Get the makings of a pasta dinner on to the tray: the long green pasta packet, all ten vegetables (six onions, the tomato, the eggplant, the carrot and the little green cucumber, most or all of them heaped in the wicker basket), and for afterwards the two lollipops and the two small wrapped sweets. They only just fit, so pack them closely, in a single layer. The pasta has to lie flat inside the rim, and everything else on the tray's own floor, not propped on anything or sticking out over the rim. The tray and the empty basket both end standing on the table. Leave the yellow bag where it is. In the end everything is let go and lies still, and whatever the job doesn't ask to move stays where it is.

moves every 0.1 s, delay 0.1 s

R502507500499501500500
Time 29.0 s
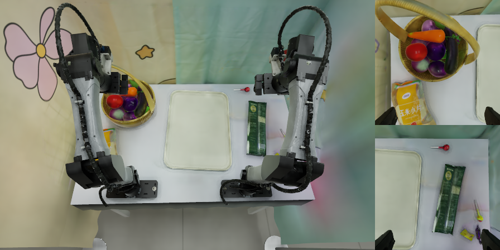C560 R574645373500588547600499503093 L440647373503588548600498498093

R503514500498502500500
R507530501496503501500
R510539503497504501500
R514553504497506501500
R517561507497507501500
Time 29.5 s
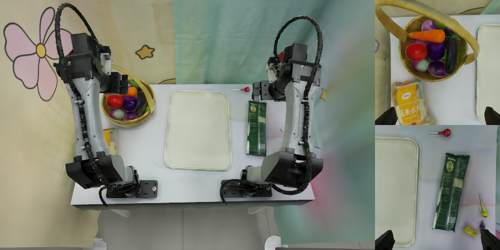C560 R576658372499592539600501500093 L440647373503588548600498498093

R519566510498508500500
R520567513498509499500
R521567515499509499500
R522569517498510499500
R521565517499509499500
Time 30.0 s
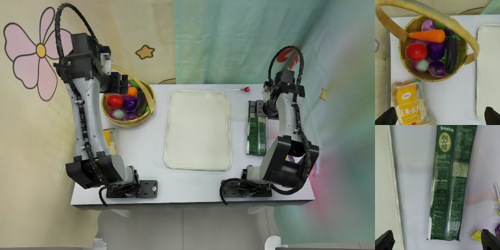C560 R581689370500597526600502491093 L440647373503588548600498498093

R519559517500508498500
R515542517502506498500
R512529517504504498500
R508513514505503498500
R506505509504502498500
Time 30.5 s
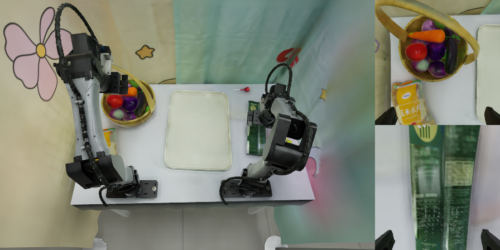C560 R586710373502598521599501484093 L440647373503588548600498498093

R504501505502502499500
R502501502
R501502500
R501502500
R501502500
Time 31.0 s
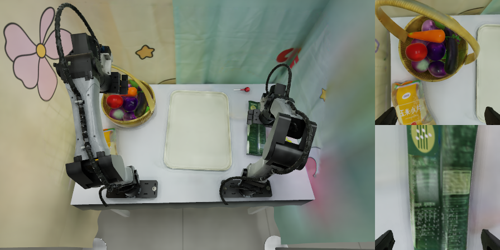C560 R587710375503597524599501483093 L440647373503588548600498498093

R501502500
hold
hold
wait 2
R501506504
R503512507500501500500
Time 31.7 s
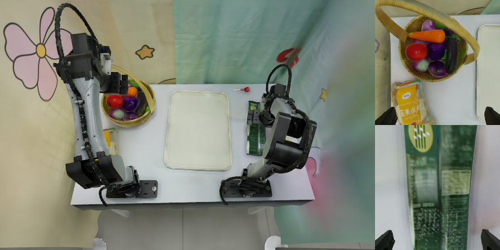C560 R587711375503597523598501482093 L440647373503588548600498499093

R503520510
R503525511
R502522509
R501518507
R501512505
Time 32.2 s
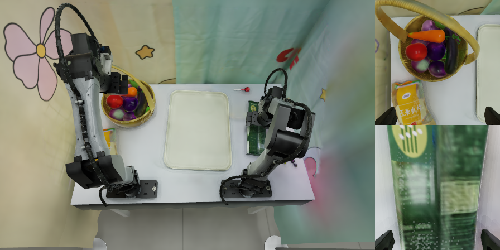C560 R588719377503598521598501481093 L440647373503588548600498499093

R500511504
R499509502
R499506502
R499503501
R498502501
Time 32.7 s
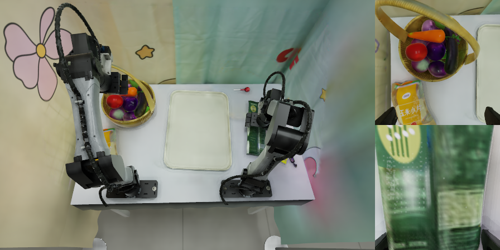C560 R589722378504597523598500481093 L440647373503588548600498499093

R498503499500500500494
R498503499500500500494
R498493498500499500488
R498483498500500500488
R497466497500500500488
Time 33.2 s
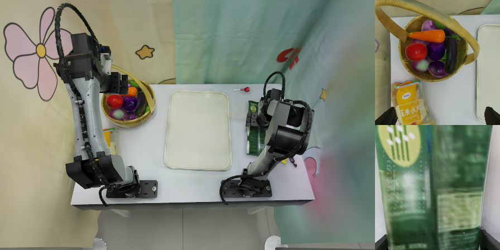C560 R589722379504597524598500481087 L440647373503588548600498499093

R497449497500500500488
R493434500501499500488
R490425506504499499494
R474434504505498499494
R459446498504498499494
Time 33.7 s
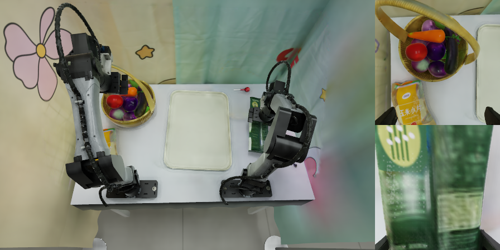C560 R587709377504598521598500481085 L440647373503588548600498499093

R438463490502497500504
R428471489502498500500
R422477491504499500500
R422482492505501500500
R424488492505503500500
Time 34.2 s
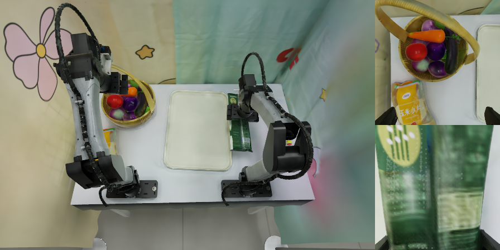C560 R558701375501598519600500493085 L440647373503588548600498499093

R426492493505504501500
R426497496505505501500
R425499501505505501500
R432498507507505502500
R438496510509505504500
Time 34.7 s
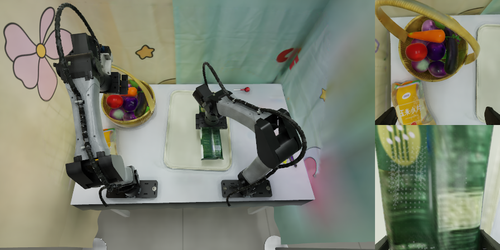C560 R526706367503599516600497500085 L440647373503588548600498499093

R458495512509505504500
R473495513509505504500
R486491515508504503500
R491487515508503502500
R494485513507502502500
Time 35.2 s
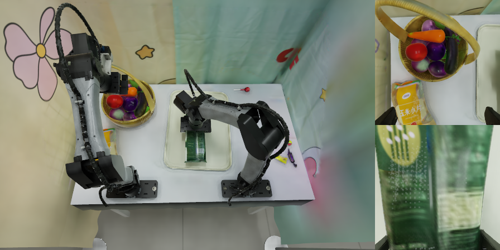C560 R513711367502598518600499497085 L440647373503588548600498499093

R494484512507501502500
R494484512506501502500
R494484511506500502500
R495485510506500502500
R496488507504500501500
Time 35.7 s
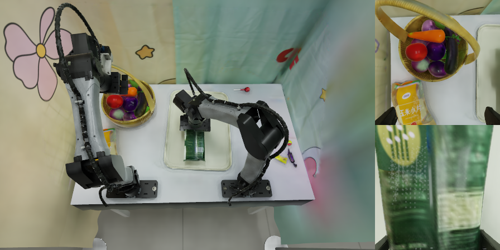C560 R513709369502598521600499495085 L440647373503588548600498499093

R498491504503500501500
R498493502
R500495499
R500496499
R500497499
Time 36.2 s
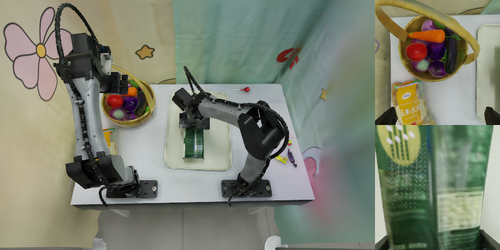C560 R512708370501597523600500495085 L440647373503588548600498499093

hold
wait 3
R500509501502501500500
R500518504504502499500
R500531504504502499500
R501542503
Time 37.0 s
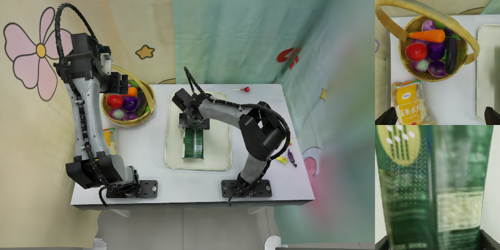C560 R512708371501597526600501495085 L440647373503588548600498499093

R500543504
R499541504
R499529504
R499519504
R500514502
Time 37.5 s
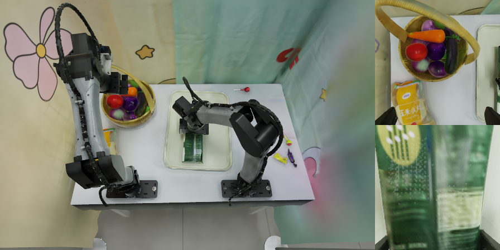C560 R512718371501596527600500494085 L440647373503588548600498499093

R502513501
R503514499
R504514498
R504513498
R503509498
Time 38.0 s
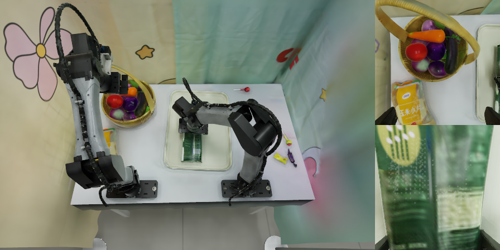C560 R512720372501596528600501494085 L440647373503588548600498499093

R502504499
R502504500
R502504499
R501503499
R501502500
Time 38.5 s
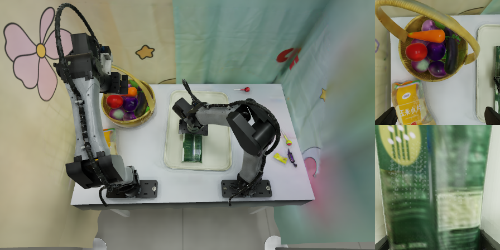C560 R512721371501596528600500494085 L440647373503588548600498499093

R501501500
hold
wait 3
R501500499499500500514
R501500499499500500509
R501489499499500500506
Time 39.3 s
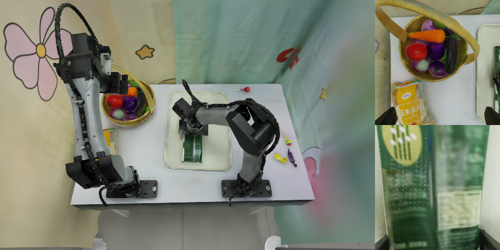C560 R512721372502596528600500494090 L440647373503588548600498499093

R501478497
R508461496499499501500 L498506502500496499500
R514445496501499501500 L495512504501492498500
R534433495504499502500 L490526509502482497500
R552429494505498502500 L486533513504474496500
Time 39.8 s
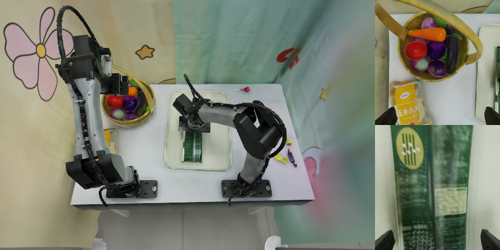C560 R514712372501595530600501493093 L440651374502589546600496502093

R568433491505498500500 L480545520508464494500
R574440487505496499500 L475553527512457494500
R575449482503494498500 L474558535515453494500
R573454480502492498500 L474555542517451494500
R568454480502490499500 L476543547518455497500
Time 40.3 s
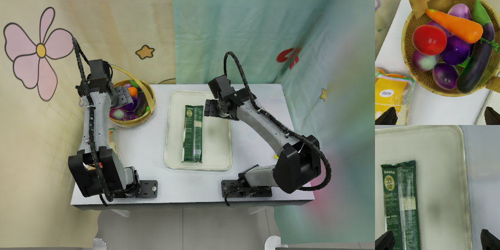C560 R541683374501589545599506488093 L433677378489589544589489545093

R563450483504488500500 L478537548517459498500
R557445486506486502500 L481524539514471500500
R554444487507485503500 L483515530511480501500
R550445488507483503500 L487503519509488502500
R546445489508482504500 L491499511506492502500
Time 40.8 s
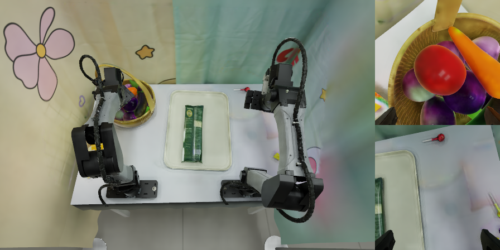C560 R575662370505585552599504483093 L428692391474585547566480572093

R537452492508481504500 L494499505503495501500
R529458494508481505500 L496500502501497501500
R513468496507481506500 L497502500
R502475498507483506500 L497502500
R489484499506486506500 L497502500
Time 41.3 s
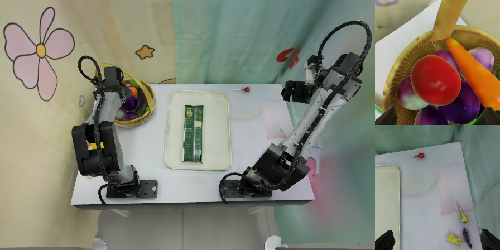C560 R599646368502582558599505489093 L426691393472582549563477574093

R483489499505489505500 L498502499
R482491500505491505500
R484491500505493504500
R486490501505494504500
R487490501505495504500
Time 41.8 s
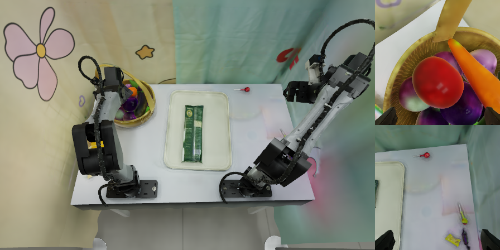C560 R599645368496581558600507497093 L426692393471582549562478575093

R489491501505496504500
R492494501503497503500
R494496500502499502500
R497497500
R499499500
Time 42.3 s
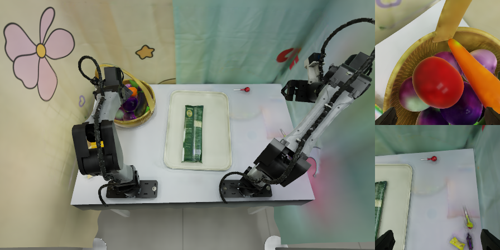C560 R596643368491579561599510501093 L426692393471582549562478575093

R499499499
hold
hold
hold
hold
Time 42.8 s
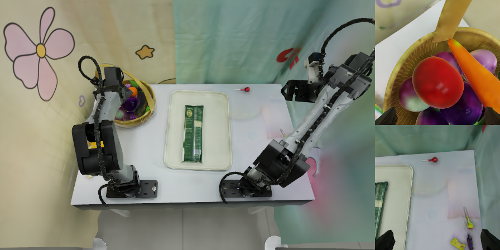C560 R596642368491578562599510501093 L426692393471582549562478575093

R501502500
R501502500 L496504502501503499494
R501502500 L492508505503506497494
R501502500 L491518513503507497492
R502502500 L490524521503505498495
R502502500 L493525525503505499500
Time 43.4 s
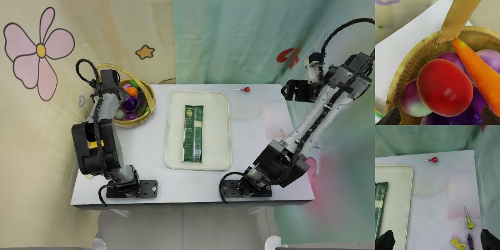C560 R596642368491578562599510501093 L423696393473583549563477574085

L494521523503504500500
L495508517504503500500
L496499513505502500500
L498496509504502500494
L498497507503502500494
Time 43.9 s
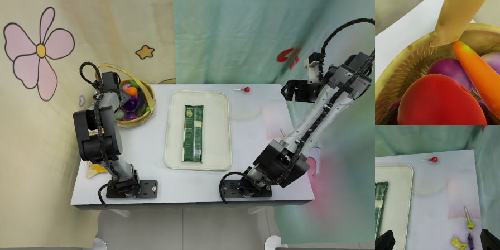C560 R596642368491578561599510501093 L422703398475583550565476572082

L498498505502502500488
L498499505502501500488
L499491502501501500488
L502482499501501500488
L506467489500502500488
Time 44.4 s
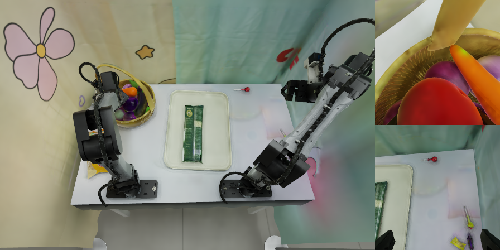C560 R596642368492579561599510500093 L422703399476583551566475571067

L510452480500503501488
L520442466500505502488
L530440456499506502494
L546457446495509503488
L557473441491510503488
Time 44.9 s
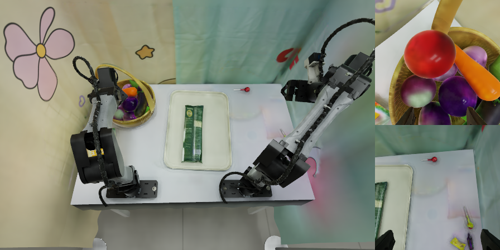C560 R596642368492578561599510500093 L428686390478581554570474567055

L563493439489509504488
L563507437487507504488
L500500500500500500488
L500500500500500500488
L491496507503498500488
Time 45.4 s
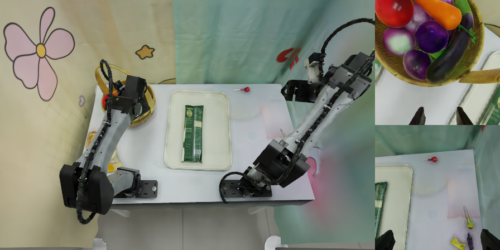C560 R596642368492578561599510500093 L449681376484583553580479557033

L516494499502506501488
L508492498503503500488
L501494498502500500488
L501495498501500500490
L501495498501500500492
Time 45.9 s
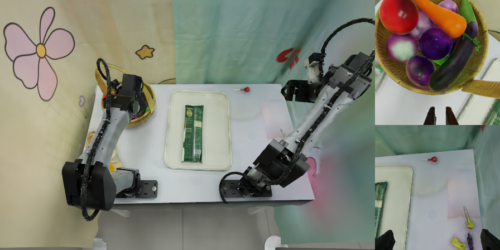C560 R596642368492579561599510500093 L450681377485583554581479555010

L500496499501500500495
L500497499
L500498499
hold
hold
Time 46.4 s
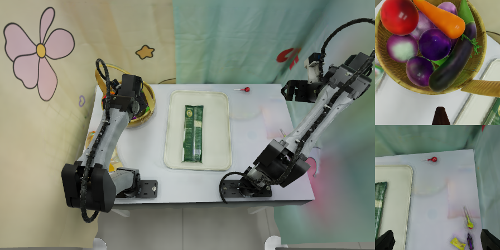C560 R596642368492579561599510500093 L449680377485582555581478555000

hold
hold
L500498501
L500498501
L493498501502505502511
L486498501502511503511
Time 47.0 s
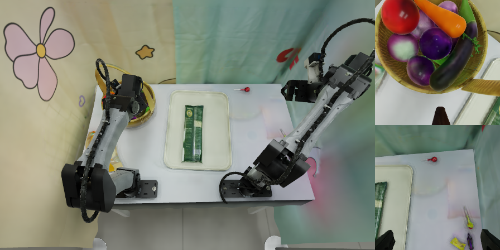C560 R596642368492579561599510500093 L449680376485583554581479555001

L476500502504521507528
L469505503505530510522
L468512505504538513533
L471514511504544515523
L474513517504548518533
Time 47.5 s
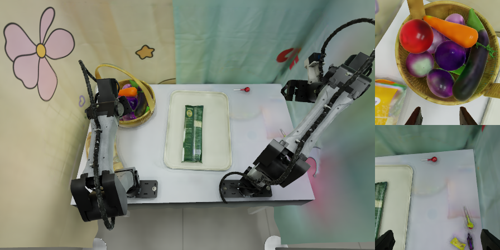C560 R596642368492579561599510500093 L435679375489579560591485538046

L476513520504551520523
L477512525501553523526
L477508530501553525515
L481501537500549524507
L484501537498544521500
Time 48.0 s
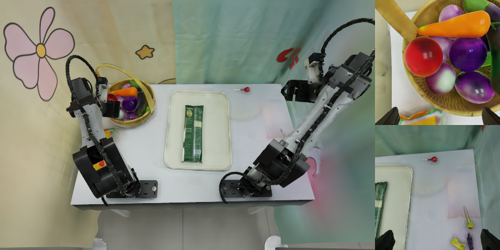C560 R596642368492579561599510500093 L422686381502582558599507486088

L492506529498532515500
L499513520498522509500
L505513507498513503500
L504508505500508501500
L504504504501505500500
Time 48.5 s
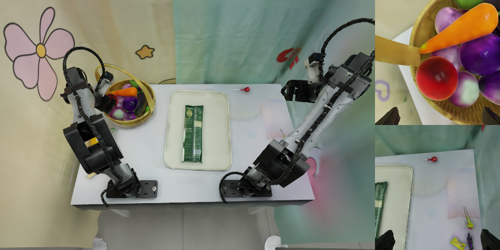C560 R596642368492579561599510500093 L418688390505584554588522458088

L504503504501504499500
L503503504501503499500
L503503504501503499500
L503503504501503498500
L503502503501502498500
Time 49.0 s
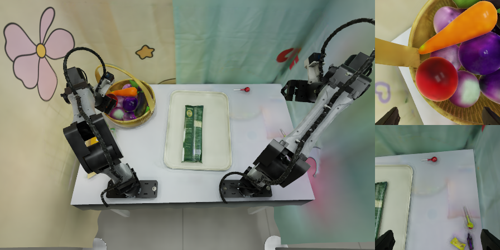C560 R596642368492579561599510500093 L418689390506584554587522456088

L503501502
L502499501
hold
hold
hold
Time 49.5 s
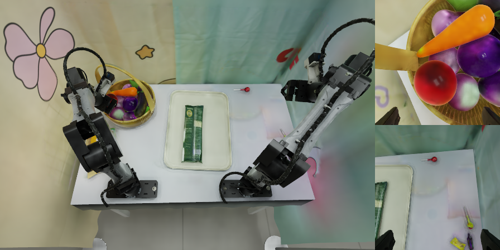C560 R596642368492579561599510500093 L418689391508584554586522454088

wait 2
L498506502
L495512505
L495521510499500501500
L495529513
L497524509
L498515504
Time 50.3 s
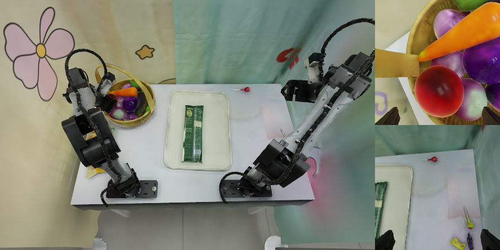C560 R596642368492579561599510500093 L417694394508583554586522454088

L498507500
L498504499
L499505497
L500506496
L500516503498499500505
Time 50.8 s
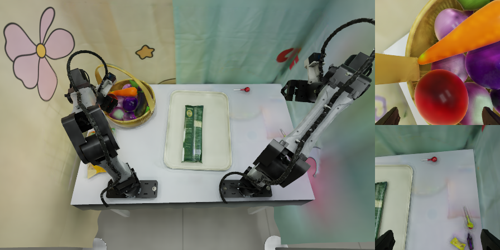C560 R596642368492579561599510500093 L417695395508583555586522453088

L500524510498499500505
L500524513
L499522512
L498511508
L497504505
